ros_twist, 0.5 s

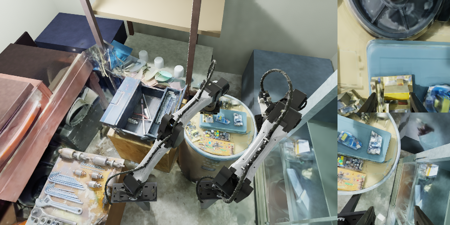R 191 -352 437, 42 -21 -89, 3 -97 24, 48. L 363 -178 246, 15 -10 -98, -15 -99 8, 42. Camera -184 31 1135, 53 0 -85, -3 -100 -1

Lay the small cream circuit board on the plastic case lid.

right_twist: {linear: {x: 0.000, y: 0.000, z: 0.000}, angular: {x: 0.00, y: 0.00, z: 0.00}}
right_gripper: {position: 0.048}
left_twist: {linear: {x: -0.033, y: 0.009, z: 0.154}, angular: {x: -0.21, y: -0.20, z: 0.01}}
left_gripper: {position: 0.043}
